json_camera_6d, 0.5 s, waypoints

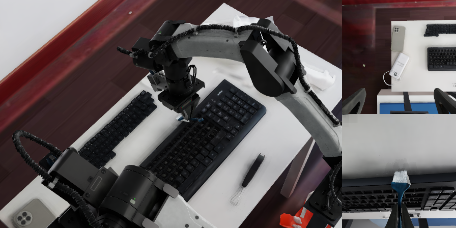R 40 3 1363, 18 69 70, 72 -58 39, 5. L -143 167 903, -37 23 90, 65 -63 43, 94. Camera 1204, 0 -54 -84
{"right": {"position": [0.040, 0.003, 1.363], "rotation": [-0.673, -0.428, 0.603, 0.716, -0.579, 0.389], "gripper": 0.005}, "left": {"position": [-0.143, 0.167, 0.903], "rotation": [-0.663, -0.744, -0.082, 0.651, -0.628, 0.427], "gripper": 0.094}}

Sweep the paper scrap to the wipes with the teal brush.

{"right": {"position": [0.016, -0.012, 1.358], "rotation": [-0.422, -0.635, 0.648, 0.900, -0.377, 0.217], "gripper": 0.000}, "left": {"position": [-0.142, 0.167, 0.903], "rotation": [-0.663, -0.744, -0.082, 0.651, -0.628, 0.427], "gripper": 0.094}}
